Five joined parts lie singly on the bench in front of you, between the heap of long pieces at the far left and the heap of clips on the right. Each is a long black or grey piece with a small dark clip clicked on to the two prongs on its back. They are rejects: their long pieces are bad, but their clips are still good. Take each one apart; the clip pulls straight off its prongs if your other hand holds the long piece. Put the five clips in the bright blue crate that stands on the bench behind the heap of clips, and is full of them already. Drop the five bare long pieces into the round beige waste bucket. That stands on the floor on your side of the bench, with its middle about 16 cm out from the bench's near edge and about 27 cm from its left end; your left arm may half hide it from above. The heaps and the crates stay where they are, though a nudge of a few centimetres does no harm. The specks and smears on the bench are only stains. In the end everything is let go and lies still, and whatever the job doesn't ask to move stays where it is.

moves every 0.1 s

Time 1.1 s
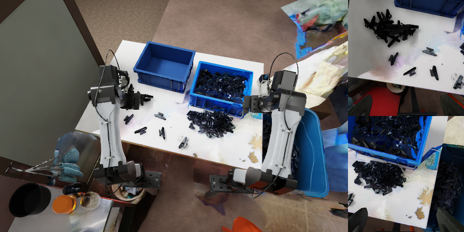C562 R584669353502589546600500495092 L447672360502590544600501492092

R489506501501500508460 L500511499497507500460
R477511501502501516460 L500523498493515501460
R465515502503501522466 L501533498492520501464
R457511502506502524485 L502538499492522501483
R459506501506501521492 L503531500495519500491
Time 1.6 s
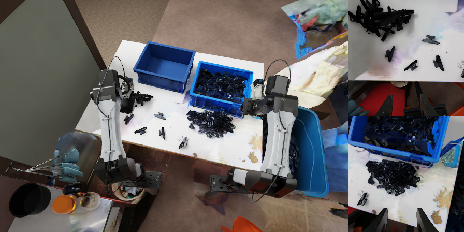C562 R576677354487588546598518494039 L447683359506594533597502476037

R457506500505502521500 L504531500495520500500
R456508501505502522500 L503533500496520501500
R460507499504502521500 L503530500496518500500
R460508498503503522500 L502532499495518501500
R458508499503503523500 L502533500496519501500
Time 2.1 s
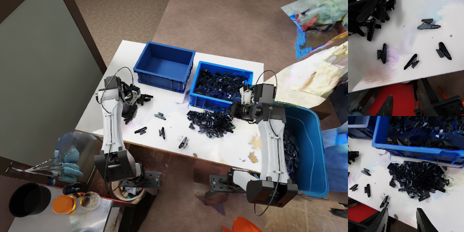C562 R561684355468581550592540494039 L447697357510597522589501455037

R461507498502502521500 L502530500496517501500
R461508497501502522500 L501532499495518502500
R459508498502502523500 L500534500496519503500
R462508496501502521500 L500531499496517503500
R461509495499502522500 L499533498495518504500
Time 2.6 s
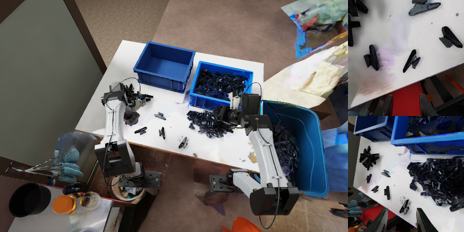C562 R547691356451569554580560495039 L447711356511599512578499437037

R460509497500502523500 L499535499496519505500
R465508496499502521500 L499532499496518504500
R464510494497502521500 L498533497495519505500
R462510496498502522500 L496535498496520506500
R466510495497501520500 L497532497496518505500
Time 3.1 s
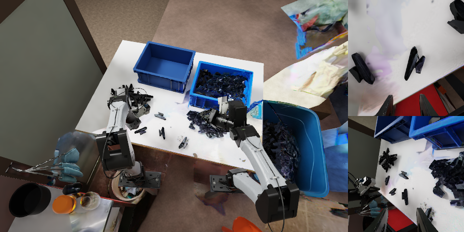C562 R533696357438554557564576498039 L446723356507600505564500423037

R467513494496502521500 L495529496495518506500
R464513497497502522500 L494526498496519507500
R468513496496502519500 L494523499497518506500
R470519497493503518500 L496514498498512504500
R469520500494504519500 L498506500499507502500
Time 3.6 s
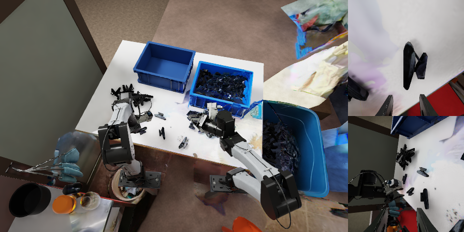C562 R516701356424531556540592503039 L444734354500600498547498412037

R473520501494504517500 L500502502500504501500
R475524501492504516500 L501501502
R477519503494504515500 L502501503
R478518503494504513500 L501501503
R483517503493504511500 L501501502
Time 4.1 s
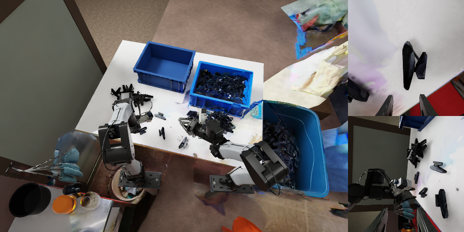C562 R504707355419516556520598501039 L444734354499600498544498410037

R487513503495504510500 L501500502
R490510503496504509500
R492509503497504508500
R493507503497503507500
R494506503498503506500
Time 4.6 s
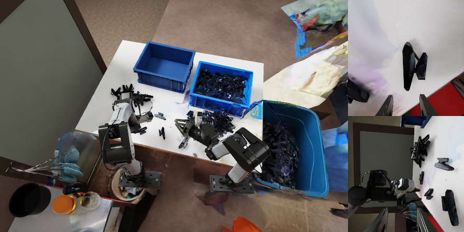C562 R500711356419508557509600499039 L444734354499600498544498410037

R493505503498502506500
R493504502499502506500
R494503503499502506500
R496500503499502504500
R498499504499502503500
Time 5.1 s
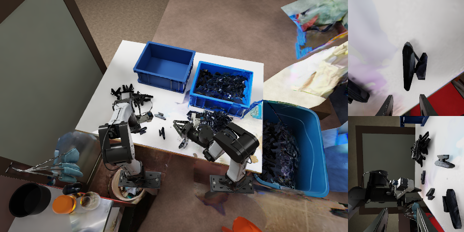C562 R498713355419504558503600497039 L444734354499600498544498410037

R498495504
R498496503
R498495503
R498495503
R498495503
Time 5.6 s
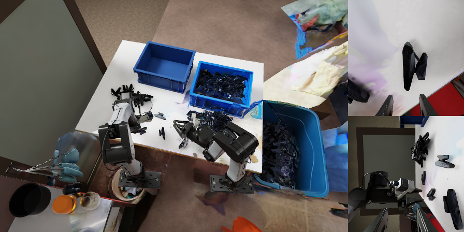C562 R498713356419504559502600497039 L444734354499600498544498410037

R498496503
R498496503
R498496503
R499497502
R499498500
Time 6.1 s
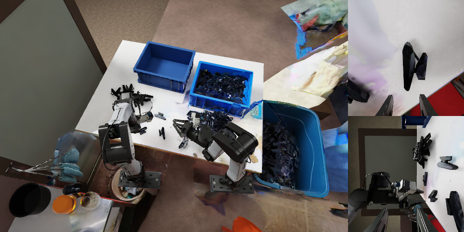C562 R497712356419503559501600497039 L444734354499600498544498410037

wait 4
L498502499
L497505497500499499500
L497513496
L499521494
L499525488496499499495
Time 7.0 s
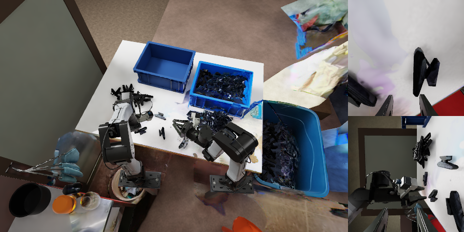C562 R497712356419503559501600497039 L444737357499600502544502410036

L499525484495498499495
L499517486496498500492
L499513486496498500492
L498513486496499500492
L498513485495499500492
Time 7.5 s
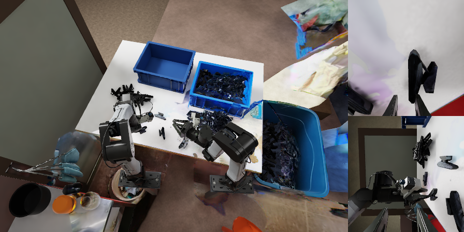C562 R497712356419503559501600497039 L444739357500600502543502410023

L498513485495499500492
L498513485495498500492
L497513485495498500492
L497513485495499500493
L497513485495499501494
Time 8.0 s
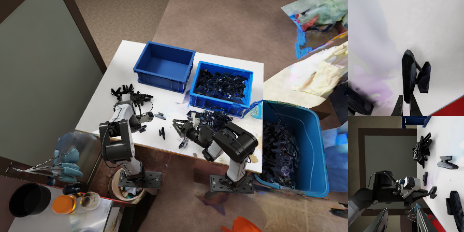C562 R497712356419503559501600497039 L444739357500600503543502410009

L497513485495498501495
L497513484495498501495
L497513484494499501500
L496513484494498501500
L496513484494499501500
L497513484494499501500
L498500484494499501500
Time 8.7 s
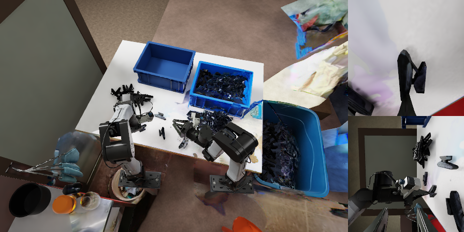C562 R497712356419503559501600497039 L444739358501600503543503410000

L498487484494499501500
L506474489495499501500
L512463501
L516454515506500502500
R498497502 L523457517506499502500
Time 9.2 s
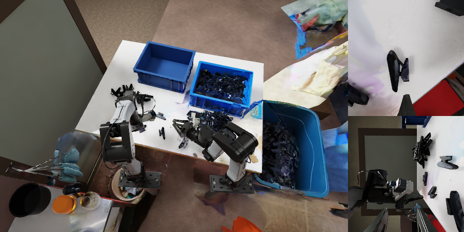C562 R497713356419503559502600497039 L449730355501600495541494409000

R495495504 L528462516505498502500
R493493505 L532467516504498502500
R495492504 L520477511504496502500
R495494505 L520481510502496501500
R494495505 L523482508500497501500
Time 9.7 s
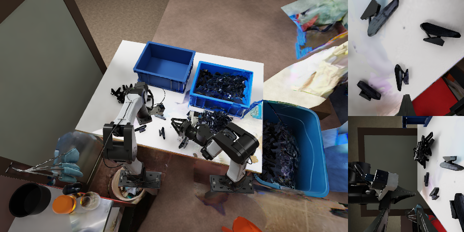C562 R495711357419503559502600497039 L460721359501600498540498408000

R493495505 L526479511501498501500
R494495505 L523481510502497501500
R495496505 L518484508502496501500
R496497505 L514486506501497501500
R496497504 L511488505501497501500
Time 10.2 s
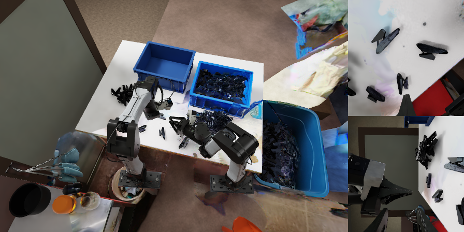C562 R493710359419502559501600498039 L470715363501600498538498408000

R496499503 L509489505501497501500
R496501503 L507490504
R497501503 L507490504
R497502503 L506490503
R497503503 L506490503501499501500
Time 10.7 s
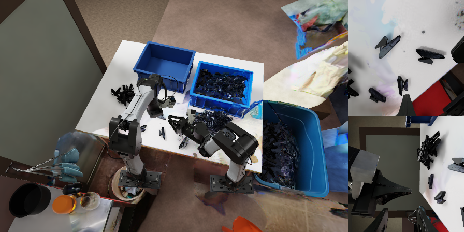C562 R491709360419501559501600498039 L474713365500600498539498408000

R497504503 L505491502
R498504502 L503493502
R499505502 L500494501
R499506502 L499495501
R499506502 L499495500
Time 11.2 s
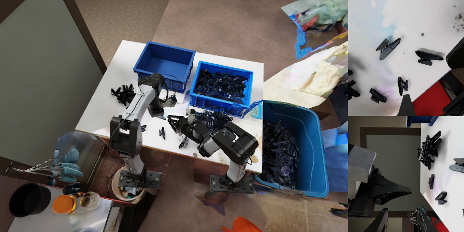C562 R491708360419501559500600499039 L475713365500600498539498408000

R499506501 L499495500
R500506501 L499495501
R500505500 L499496501
R500503500 L499498501
hold
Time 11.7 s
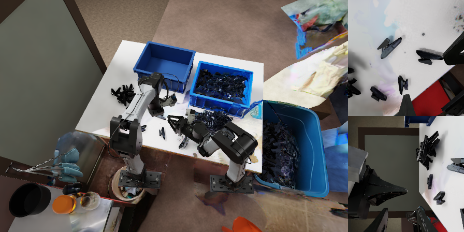C562 R491710360419503559501600498039 L475711366500600499540499408000

hold
hold
hold
L488507496500499500536
L476514493500498500536
L465522488499499500521
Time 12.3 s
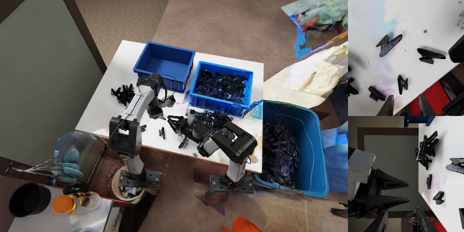C562 R491710360419503559502600497039 L471714365499600498542499409035

L459522487500499500500
L460521487
L462522486
L465522486500502500500
L469520487
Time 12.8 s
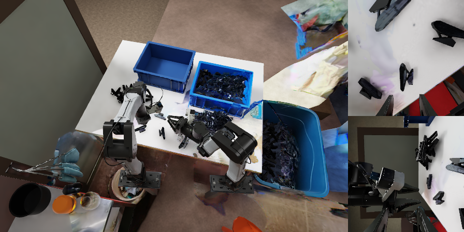C562 R491710360419503559502600497039 L456723361500600498546499411036

L475516488
L480513490
L483511491
L486510491
L488509491500501500500
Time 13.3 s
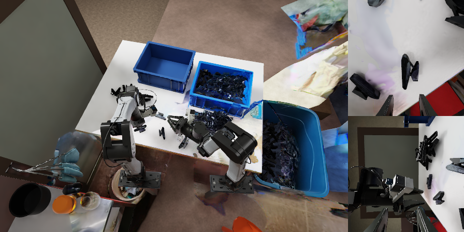C562 R491710360419503559501600497039 L449728359500600498545498411036

L490508492
L490507493
L490507492
L490508492
L492507493
